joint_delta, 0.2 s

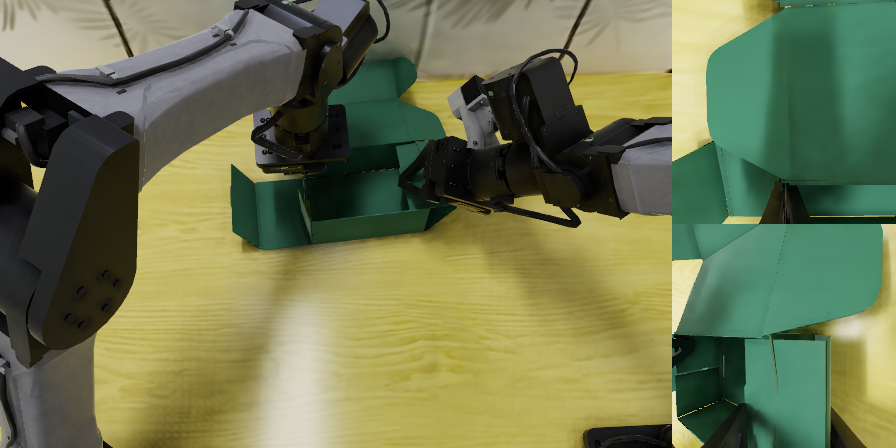R joints 29 97 50 -6 -17 39, 324 -66 53, 34 54 -77, 3 -83 -56, 52. L joints -35 119 93 -58 -4 -38, 353 81 57, 13 1 -99, 4 -100 0, 2. Camera 5 65 635, 42 -3 -91, -5 -100 1

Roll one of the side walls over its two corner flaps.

R497495469562489495494 L501501481511498503498
